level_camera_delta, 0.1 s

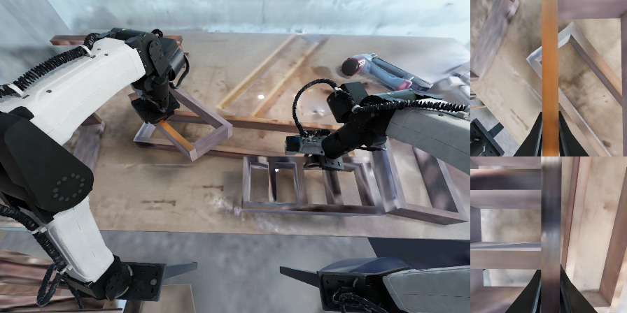R 207 452 241, -29 95 8, 6 -7 100, 19. L -239 402 362, -36 92 17, 70 14 69, 19. Camera 570, -1 87 50, 100 1 0

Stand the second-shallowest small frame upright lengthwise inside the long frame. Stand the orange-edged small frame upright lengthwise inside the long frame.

R511456502513500505481 L502470511498524512481
